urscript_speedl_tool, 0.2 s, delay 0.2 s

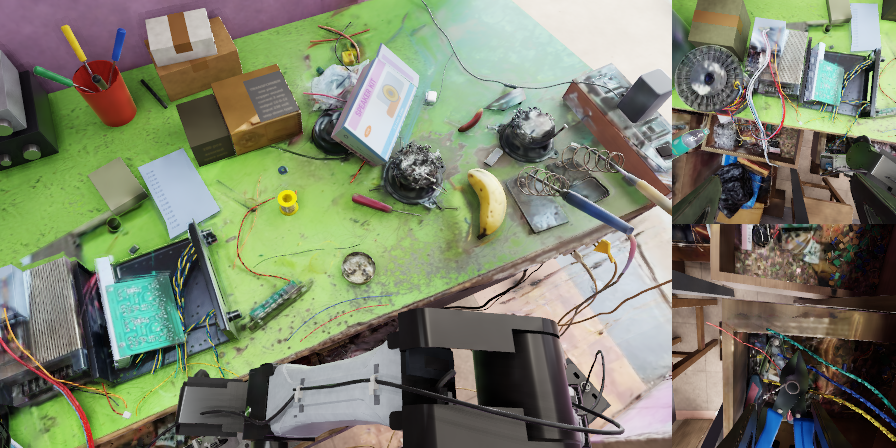R -114 748 48, -21 98 -1, -49 -9 87, 39. L -294 386 -9, -29 86 43, 84 1 54, 92. Camera 701, 0 89 45, 100 0 0

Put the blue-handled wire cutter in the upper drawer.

speedl(in_tool([0.027, 0.030, 0.061, -0.07, 0.09, -0.02]), a=5) # right
rq_move(157) # right
speedl(in_tool([0.000, 0.000, 0.000, 0.00, 0.00, 0.00]), a=5) # left
rq_move(0) # left
